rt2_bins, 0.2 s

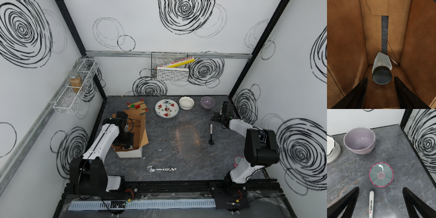R 440 -353 100, 68 -19 -71, -26 -96 1, 90. L 227 287 118, 7 0 -100, 4 -100 0, 58. Camera -138 82 884, 64 -3 -77, -2 -100 2

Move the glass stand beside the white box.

0 128 128 128 128 128 128 0 131 128 154 128 126 128 92
